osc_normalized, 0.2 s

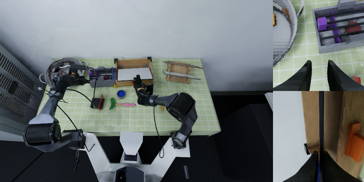R 367 -42 123, 88 23 -43, -43 -3 -90, 4. L 327 288 183, 56 -7 -83, -12 -99 0, 20. Camera -142 -29 938, 46 -2 -89, 0 -100 2

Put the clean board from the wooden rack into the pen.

[0.097, 0.007, -0.045, 0.001, 0.043, -0.005, 1.00, 0.000, 0.000, 0.000, 0.000, 0.000, 0.000, 0.60]
